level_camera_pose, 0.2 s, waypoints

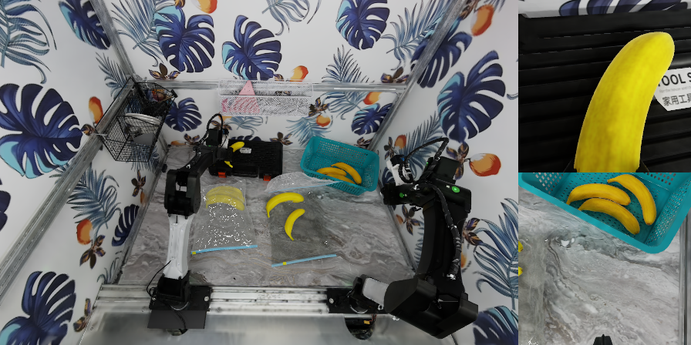R 430 594 404, -9 78 62, 99 1 12, 0. L -140 788 749, 25 72 65, 96 -12 -24, 32. Camera 878, 1 78 63, 100 -2 0
R608648351491578562599501512000 L465697437525572565596488476032

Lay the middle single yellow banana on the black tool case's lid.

L465698438526571566596488475028
